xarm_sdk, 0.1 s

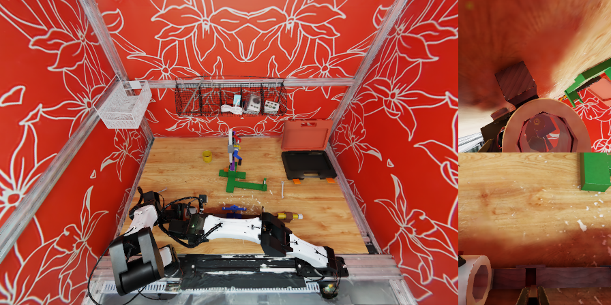R 190 173 70, 69 -3 -72, -4 -100 1, 6. L 192 238 64, 30 -73 -62, 88 -5 47, 63. Camera -138 59 881, 65 1 -76, 0 -100 -1
right.set_servo_cartesian([189.5, 173.1, 70.2, 179.4, -43.6, -1.9])
right.set_gripper_position(51)
left.set_servo_cartesian([192.2, 238.0, 64.3, 142.6, 38.7, 61.5])
left.set_gripper_position(555)

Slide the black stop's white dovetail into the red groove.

right.set_gripper_position(0)
left.set_servo_cartesian([203.0, 234.4, 59.5, 141.3, 37.5, 61.2])
left.set_gripper_position(562)
